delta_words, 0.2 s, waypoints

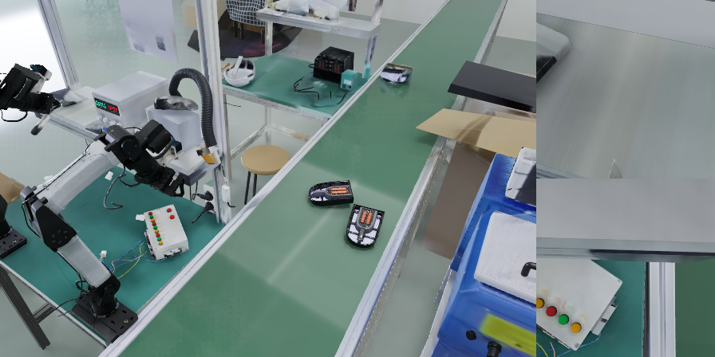R -287 709 886, 23 89 40, 86 1 -52, 95. L -708 595 1187, 24 52 82, 96 2 -29, 10. Camera 1018, 0 60 80, 100 -1 0

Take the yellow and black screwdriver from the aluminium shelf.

R right 0 L left 19 up 1 near 32 tipaway 1 cw 1 close 10
